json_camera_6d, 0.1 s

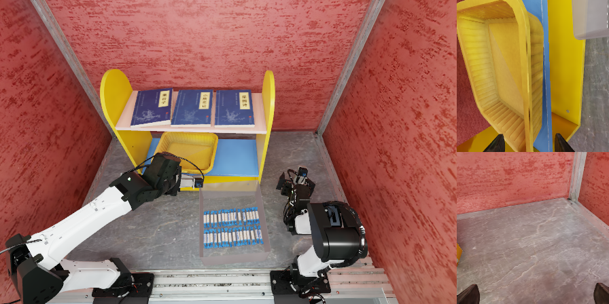R 281 106 908, 20 -59 78, 98 19 -11, 93. L -185 81 771, 11 -10 99, -9 99 11, 41. Camera 887, -1 -63 -77
{"right": {"position": [0.281, 0.106, 0.908], "rotation": [0.087, -0.782, -0.618, 0.976, 0.191, -0.105], "gripper": 0.093}, "left": {"position": [-0.185, 0.081, 0.771], "rotation": [0.990, 0.097, -0.098, -0.086, 0.990, 0.112], "gripper": 0.041}}

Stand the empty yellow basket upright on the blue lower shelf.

{"right": {"position": [0.281, 0.106, 0.908], "rotation": [0.089, -0.781, -0.618, 0.976, 0.193, -0.104], "gripper": 0.093}, "left": {"position": [-0.194, 0.098, 0.757], "rotation": [0.994, 0.094, -0.064, -0.088, 0.992, 0.085], "gripper": 0.042}}
